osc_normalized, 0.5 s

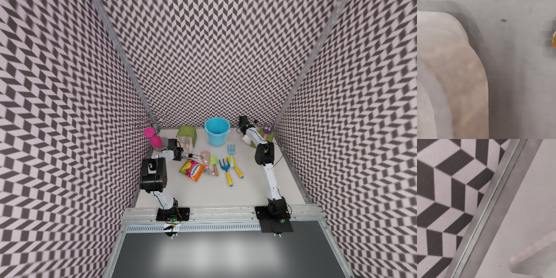R 673 -260 84, 71 -34 -62, -70 -46 -55, 93. L 415 303 46, 53 -11 -84, -83 15 -54, 25. Camera -122 75 875, 64 0 -77, -1 -100 -2

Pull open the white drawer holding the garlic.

[0.019, 0.029, 0.009, 0.054, -0.037, -0.024, -1.00, -0.024, 0.004, 0.002, 0.000, 0.000, 0.000, 0.48]
